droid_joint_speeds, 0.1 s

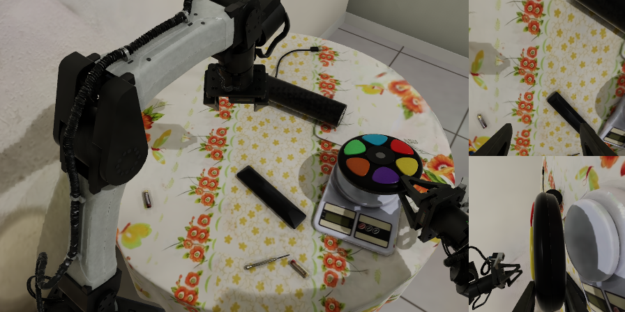R joints -13 89 18 49 -51 73, 341 -214 112, 74 63 -24, -19 -14 -97, 29. L joints -23 114 111 -76 -8 -35, 400 129 179, 23 5 -97, 23 -97 0, 69. Camera -120 -2 719, 59 15 -80, 26 -97 0

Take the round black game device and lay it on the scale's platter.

[0.01, 0.25, -0.04, 0.48, -0.01, 0.00, 0.84, 0.00, 0.00, 0.00, 0.00, 0.00, 0.00, 0.26]
